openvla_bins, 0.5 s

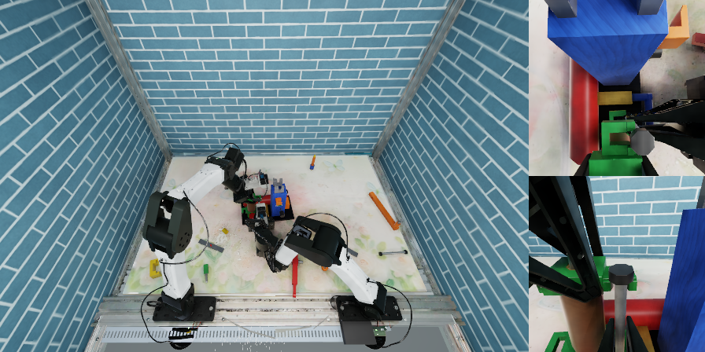R -21 132 892, -11 -77 63, 99 -8 8, 7. L -47 87 869, 50 49 71, 13 77 -63, 36. Camera 861, -1 -64 -77

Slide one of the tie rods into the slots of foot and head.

129 128 126 129 131 134 0 128 128 128 128 128 128 0
